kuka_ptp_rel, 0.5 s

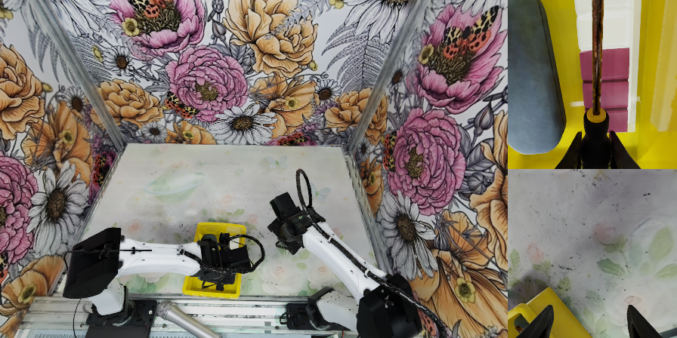R joints 29 69 47 -51 4 72, 224 -196 112, 31 8 -95, -65 -71 -27, 68. L joints -74 101 62 -47 -10 -68, 118 6 41, 19 -2 -98, -9 -100 0, 26. Camera -129 -93 895, 64 0 -77, 2 -100 1

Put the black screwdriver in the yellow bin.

R: GRIP(68.1)
L: PTP_REL {A1 -0.10, A2 0.42, A3 0.22, A4 -0.02, A5 -0.06, A6 0.01}
L: GRIP(41.0)
